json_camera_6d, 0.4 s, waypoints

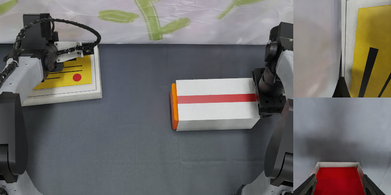R 299 8 951, 8 39 92, 4 92 -39, 74. L -253 -134 1006, -7 -25 96, 8 96 26, 0. Camera 954, 0 -39 -92
{"right": {"position": [0.299, 0.008, 0.951], "rotation": [0.996, -0.065, -0.061, 0.036, 0.918, -0.394], "gripper": 0.074}, "left": {"position": [-0.253, -0.134, 1.006], "rotation": [0.995, -0.092, 0.044, 0.077, 0.963, 0.259], "gripper": 0.000}}

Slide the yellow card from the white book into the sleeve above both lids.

{"right": {"position": [0.298, 0.008, 0.951], "rotation": [0.996, -0.070, -0.056, 0.042, 0.918, -0.395], "gripper": 0.075}, "left": {"position": [-0.253, -0.133, 1.022], "rotation": [0.995, -0.089, 0.043, 0.082, 0.986, 0.144], "gripper": 0.000}}
